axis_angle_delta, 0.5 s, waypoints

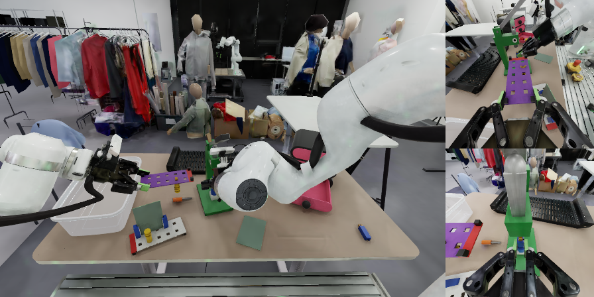R 470 14 109, 81 22 -54, 26 -96 -1, 16. L 408 240 157, 25 -83 -49, -96 -29 0, 71. Camera -118 11 589, 86 -3 -50, -2 -100 2

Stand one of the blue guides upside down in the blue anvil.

right position: 0.1 0.0 -1.2; rotation: 0.51 -0.86 -0.02 0.2; gripper: 0.0
left position: 0.0 0.0 0.0; gripper: 3.1
